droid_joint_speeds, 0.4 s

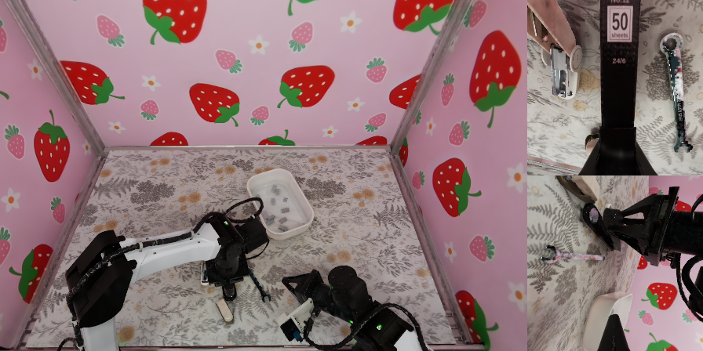R joints 40 26 11 -12 -14 -97, 164 -119 130, 52 73 -44, 25 36 90, 0. L joints -56 109 79 -63 -3 -69, 197 38 63, 1 7 -100, 23 -97 -7, 26. Camera -121 -59 885, 64 0 -77, -1 -100 0

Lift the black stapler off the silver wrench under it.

[0.00, 0.00, 0.00, 0.00, 0.00, 0.00, 1.00, -0.01, -0.03, 0.43, -0.43, -0.01, 0.06, 0.92]
